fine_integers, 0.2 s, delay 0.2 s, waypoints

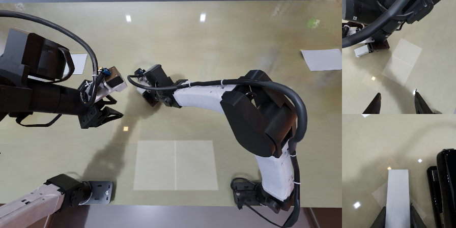R 397 113 21, 43 53 -73, 77 -64 -1, 31. L 228 161 215, 26 -49 -83, -88 -47 1, 45. Camera 56 -2 570, 40 1 -92, 1 -100 -1
39656,11269,2105,-24055,-11183,-9497,3100,22820,16135,21544,23615,-14117,7047,4453

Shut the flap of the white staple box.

40203,11515,1449,-24058,-11153,-9599,0,22801,16124,21561,23530,-14211,7101,4564
